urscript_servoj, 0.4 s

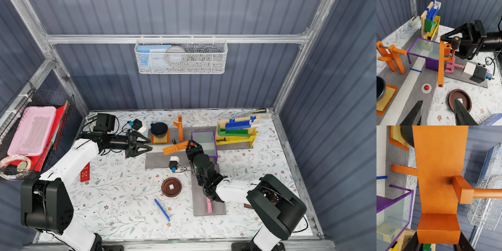R joints 43 95 40 44 29 -95, 381 -63 185, 96 23 -17, 13 20 97, 32. L joints -8 96 75 -39 56 47, 357 116 225, 19 -87 -46, -96 -27 12, 36. Camera -113 -45 925, 63 0 -78, -2 -100 -1
servoj([0.7437, 1.6557, 0.6898, 0.7664, 0.5015, -1.6577]) # right
rq_move(163) # right
servoj([-0.1396, 1.6679, 1.3009, -0.6746, 0.9766, 0.8165]) # left
rq_move(150) # left

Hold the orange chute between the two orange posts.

servoj([0.7454, 1.6384, 0.7175, 0.8135, 0.5092, -1.6411]) # right
rq_move(255) # right
servoj([-0.1418, 1.6827, 1.3304, -0.6642, 1.0318, 0.8275]) # left
rq_move(153) # left
